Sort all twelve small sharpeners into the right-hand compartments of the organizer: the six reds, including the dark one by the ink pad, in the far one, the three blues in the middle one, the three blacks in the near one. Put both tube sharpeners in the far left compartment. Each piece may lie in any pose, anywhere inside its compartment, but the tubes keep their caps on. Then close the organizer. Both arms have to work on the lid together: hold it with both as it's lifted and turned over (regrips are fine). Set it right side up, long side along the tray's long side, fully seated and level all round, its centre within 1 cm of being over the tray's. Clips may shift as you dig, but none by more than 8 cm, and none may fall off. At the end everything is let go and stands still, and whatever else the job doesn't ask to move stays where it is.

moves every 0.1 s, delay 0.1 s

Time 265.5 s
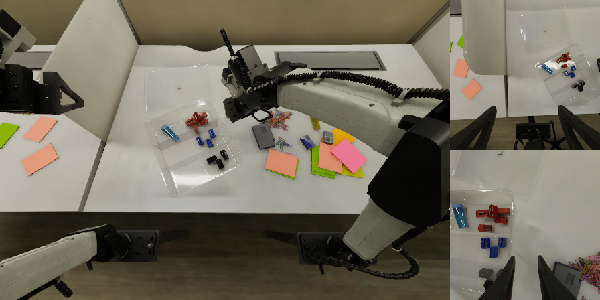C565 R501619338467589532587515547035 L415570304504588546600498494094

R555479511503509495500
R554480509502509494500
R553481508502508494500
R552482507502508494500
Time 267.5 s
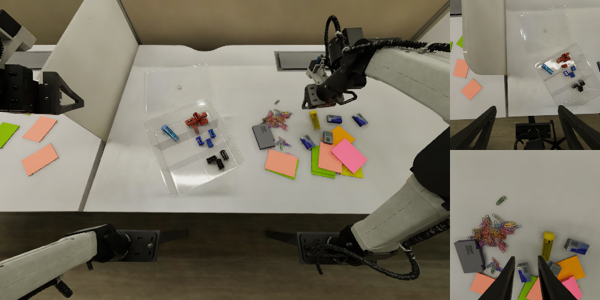C565 R568621347494597523599503512035 L415570304504588546600498494094

R525508503496502496500
R521507503497501497500
R519505503498501497500
R517501504499501497500
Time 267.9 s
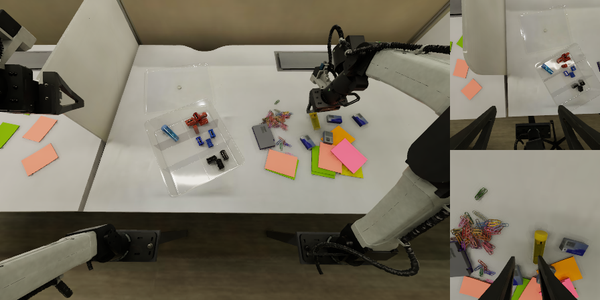C565 R574627346495599516599503510035 L415570304504588546600498494094

R515500504499501497500
R513500505499501497500
R512500505499501497500
R513501505499501497500
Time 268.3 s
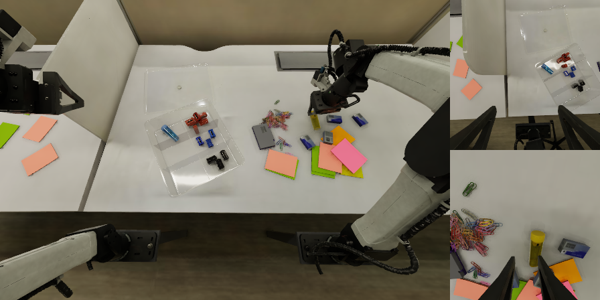C565 R576630346495599514599503510035 L415570304504588546600498494094

R513501505499501497500
R513498505499501497500
R511495505500502497500
R510493505501502497500
